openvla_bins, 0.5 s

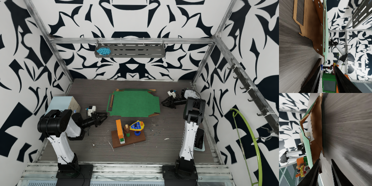R 190 86 1044, -89 19 41, 44 57 70, 27. L -235 158 917, 87 -31 39, 11 -63 -77, 36. Camera 914, 1 -62 -78

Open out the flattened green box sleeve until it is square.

128 128 128 128 128 128 74 163 118 143 134 125 128 102
